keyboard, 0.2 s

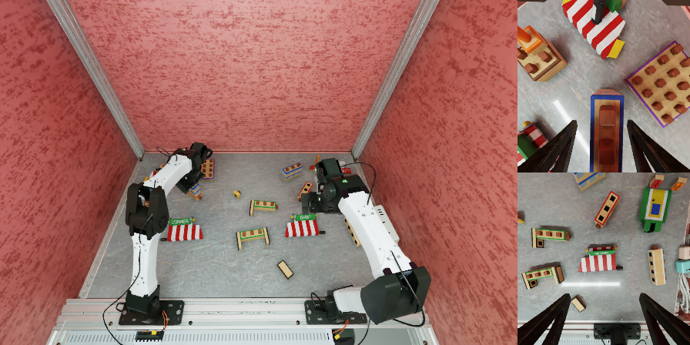R 217 694 410, 0 95 32, 100 0 1, 93. L -302 815 594, -36 91 22, 55 2 84, 68. Camera 893, 1 77 63, 100 -1 0

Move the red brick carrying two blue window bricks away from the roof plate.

L> x2
